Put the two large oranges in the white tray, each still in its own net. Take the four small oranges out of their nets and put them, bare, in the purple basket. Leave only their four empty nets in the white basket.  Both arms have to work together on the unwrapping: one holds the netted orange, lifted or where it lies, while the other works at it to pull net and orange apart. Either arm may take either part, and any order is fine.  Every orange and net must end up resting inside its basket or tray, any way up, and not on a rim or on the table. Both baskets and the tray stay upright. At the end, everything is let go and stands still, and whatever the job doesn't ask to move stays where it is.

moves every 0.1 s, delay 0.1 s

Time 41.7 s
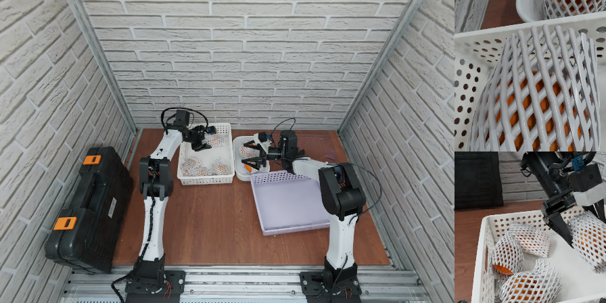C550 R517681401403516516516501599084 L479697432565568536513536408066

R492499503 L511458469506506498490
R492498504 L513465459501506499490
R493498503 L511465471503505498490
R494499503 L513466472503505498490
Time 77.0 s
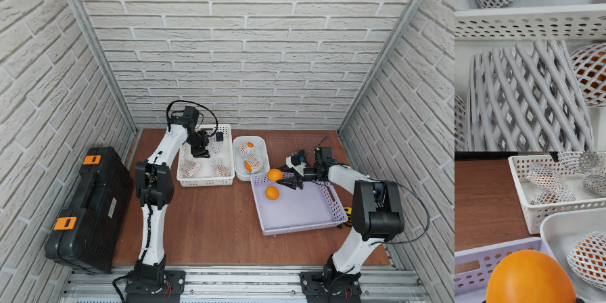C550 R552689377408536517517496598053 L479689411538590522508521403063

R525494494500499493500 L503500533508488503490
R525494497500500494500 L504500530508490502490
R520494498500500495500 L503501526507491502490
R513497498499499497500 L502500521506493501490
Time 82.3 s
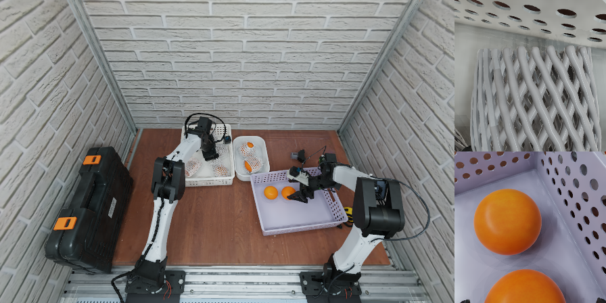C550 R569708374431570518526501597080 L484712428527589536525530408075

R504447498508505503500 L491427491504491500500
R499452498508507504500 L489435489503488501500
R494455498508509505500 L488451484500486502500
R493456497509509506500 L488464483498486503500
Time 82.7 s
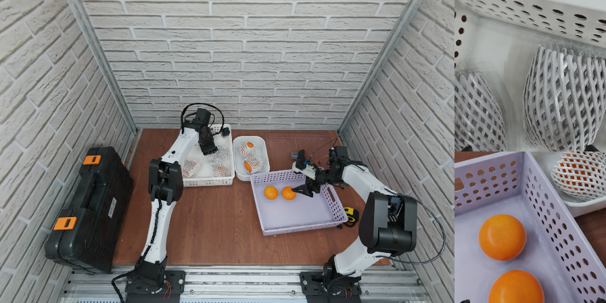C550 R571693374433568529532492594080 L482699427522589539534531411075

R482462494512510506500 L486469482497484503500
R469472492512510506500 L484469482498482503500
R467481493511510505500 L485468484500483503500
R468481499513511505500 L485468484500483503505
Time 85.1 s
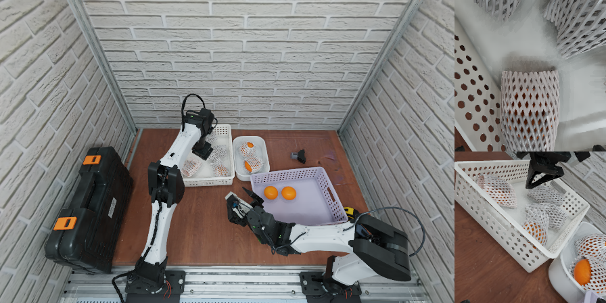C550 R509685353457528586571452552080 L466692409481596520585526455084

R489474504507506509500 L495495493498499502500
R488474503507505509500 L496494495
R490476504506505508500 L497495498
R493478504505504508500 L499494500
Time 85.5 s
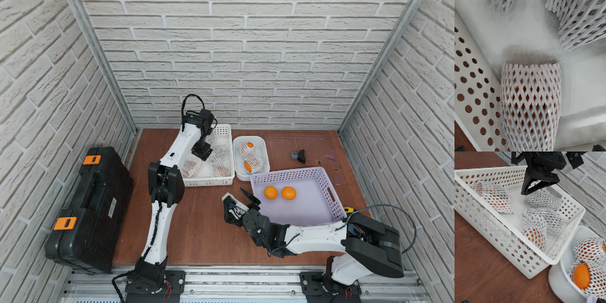C550 R506684352458525587572451549080 L465692408479596518585527455084

R496478505505504507500 L499496501
R497479505504503507500 L500498501
R496480505504503507500
R496480505504502507500
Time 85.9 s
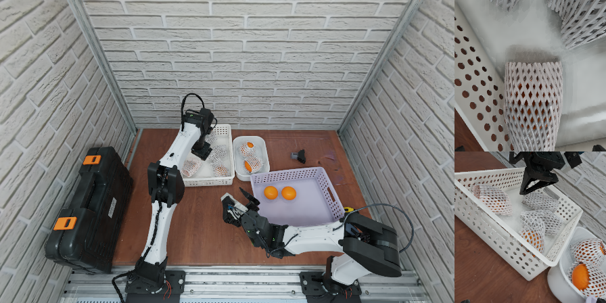C550 R506683353459524588574451547080 L465691408479596519585527455084

R497483504503502506500
R498489502502501503500
R500494501
R500497500
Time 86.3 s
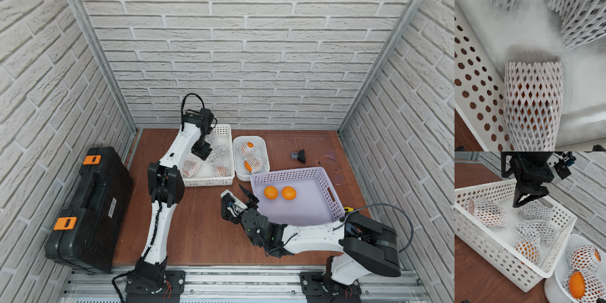C550 R505679354460519590577454544080 L465691408479596519585527455084

hold
hold
L497509501498500501500
L495518502495499502500
L492532504493499503500
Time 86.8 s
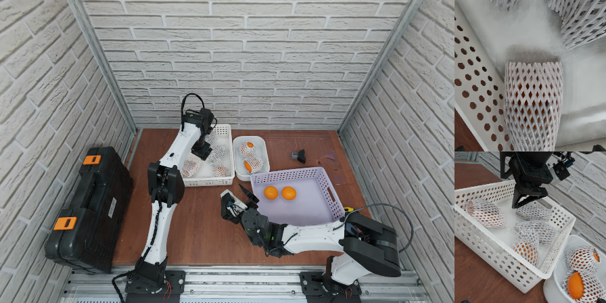C550 R505679354460519590577454544080 L465691408479596519585527455084

L490542505492499503500
L488541503492498503500
L487535505495499502500
L489530507
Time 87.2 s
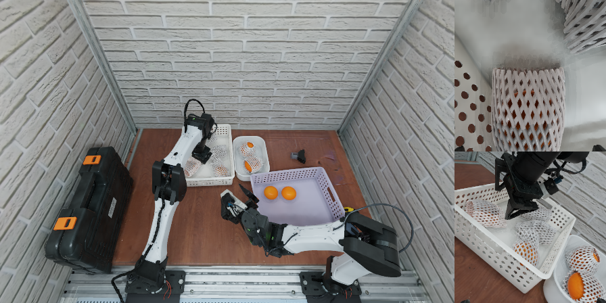C550 R505679354460519590577454544080 L463701409476597511585526455085

L491527506
L493525506
L494522506
L495516506
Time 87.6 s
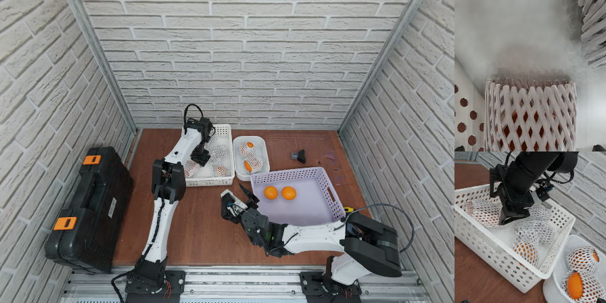C550 R505678354460519590577454544080 L461708410476597510586526455085

L495515505
L495516504
L494518503
L494519502
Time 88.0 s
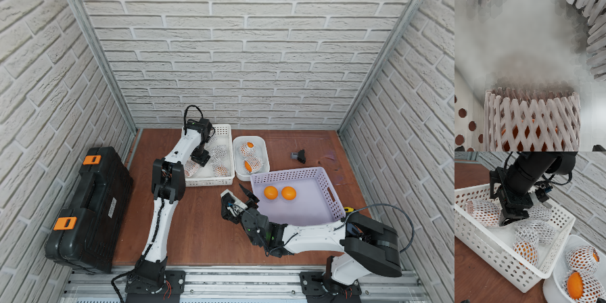C550 R505679354460519590577454544080 L461709411476596512586526456085

L493519501
L494516500497501501500
L495513500
L496511500
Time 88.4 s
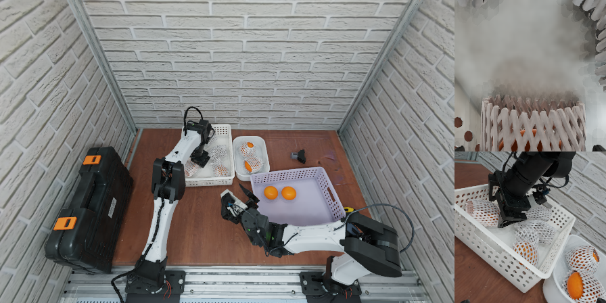C550 R505679354460519590577454544080 L461712411476597511586526456085

L496509501
L496508501
L496507501
L497503501
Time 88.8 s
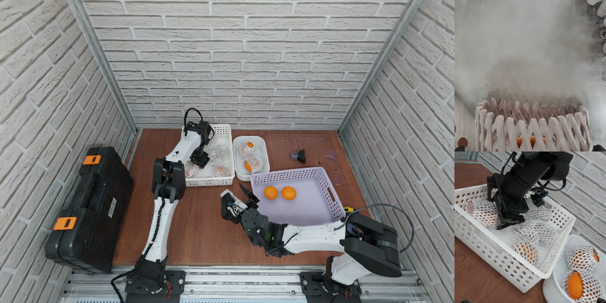C550 R505679354460519590577454544080 L460714411476597509585526455085

hold
hold
hold
hold
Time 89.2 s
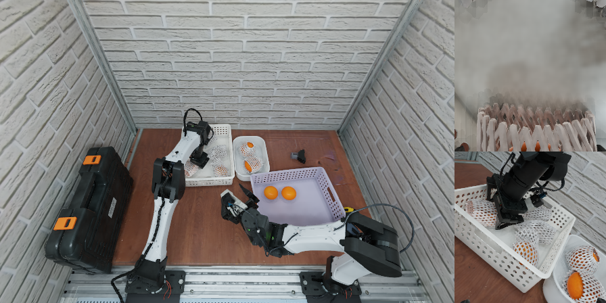C550 R505679354460519590577454544080 L459714412476597510585526454085

hold
L500501500500500500491
L500501500500500500491
L500500500500500500482
L500500499500500500482
L501498499500500500482
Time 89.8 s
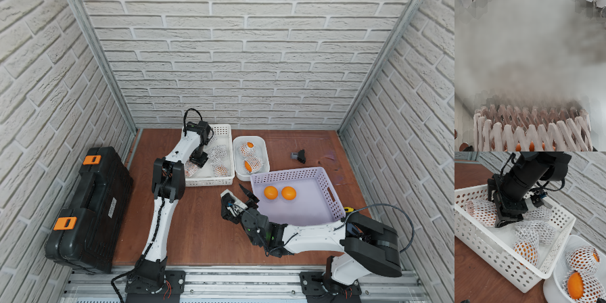C550 R505679354460519590577454544080 L459714412476597510585526454072

L501496498500500500482
L504483496501500500491
L507471495502500500491
L509457493504498498491
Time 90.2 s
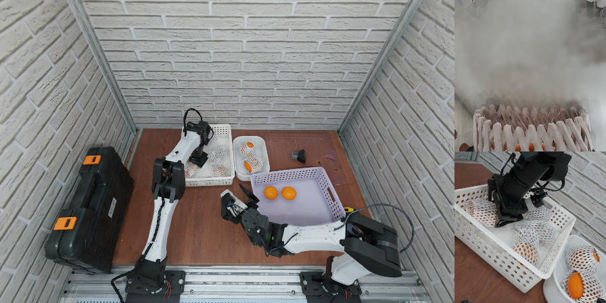C550 R505679354460519590577454544080 L459714411476597509585526454070

L510443492506497497490
L511443493508496496490
L512436494512493493490
L512433494515490491490
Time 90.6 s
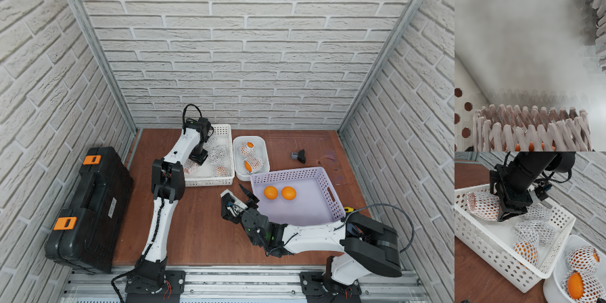C550 R505679354460519590577454544080 L460706410476596511586526457070

L511441494514491490490
L516450489511488488490
L521460485508485486490
R499500502 L527472479503481483490
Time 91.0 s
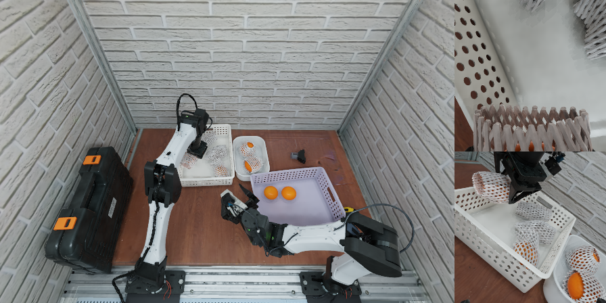C550 R505679354460519590577454544080 L462692410481596520592525469070

R497501504 L531478473500479482490
R493501508501501500500 L532480470498477481490
R490502512 L533480468497476480490
R488506516500502498500 L533479469497476480490
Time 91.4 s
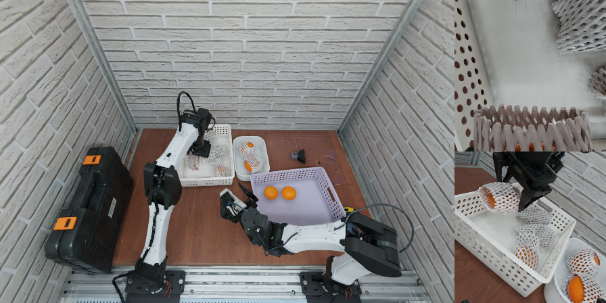C550 R503677354459518589577455544080 L468690404490598517598512487070

R488509517500502496500 L532479468497475480490
R489509518500502496500 L532479469497476480490
R490511517500502495500 L531480471497477481490
R493513513500502495500 L527480479499482484490
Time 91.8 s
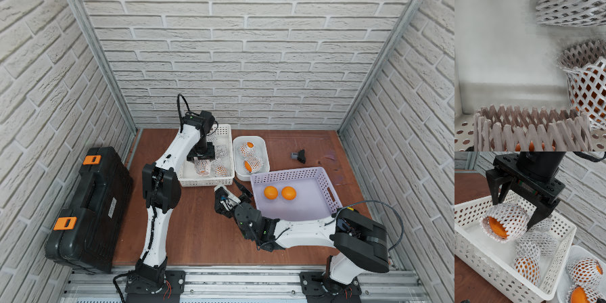C550 R498675359461516590578455542080 L476688395502600509599497512070

R495513512500501495500 L524481483500484486490
R496513510499501495500 L522482486501486487490
R497512511499501496500 L520482487501488488490
R497512510499501496500 L519481489502490489490
